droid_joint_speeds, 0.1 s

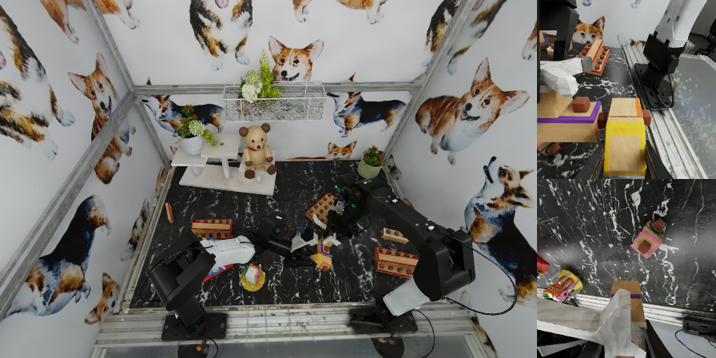R joints 19 90 75 -76 -24 31, 230 -150 154, -15 38 -91, -24 -91 -34, 31. L joints -49 95 46 16 52 13, 159 -82 142, -26 -90 -35, -96 19 22, 31. Camera -130 71 884, 65 -2 -76, -3 -100 0

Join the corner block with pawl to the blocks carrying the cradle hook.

[0.00, 0.00, 0.00, 0.00, 0.00, 0.00, 1.00, 0.00, 0.01, -0.02, 0.03, 0.00, 0.00, 1.00]
